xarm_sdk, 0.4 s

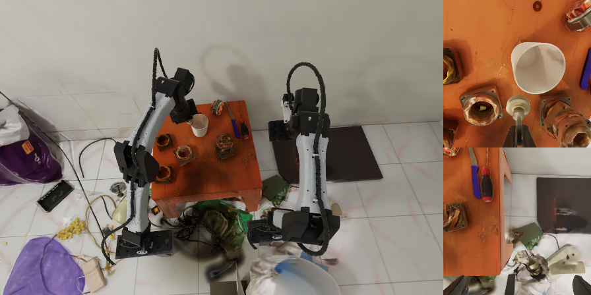R 281 -296 262, 48 0 -88, -1 -100 0, 93. L 429 45 184, 21 -11 -97, 21 -97 15, 7. Camera -132 -47 945, 48 -3 -88, -10 -99 -2
right.set_servo_cartesian([280.6, -296.2, 261.9, -179.8, -28.4, -0.9])
right.set_gripper_position(850)
left.set_servo_cartesian([429.4, 44.5, 184.2, 171.0, -10.5, 14.0])
left.set_gripper_position(63)

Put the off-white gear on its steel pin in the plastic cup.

right.set_servo_cartesian([280.8, -296.1, 262.2, -179.9, -28.4, -0.8])
left.set_servo_cartesian([468.2, 19.8, 168.8, 166.6, -15.3, 15.6])
left.set_gripper_position(0)
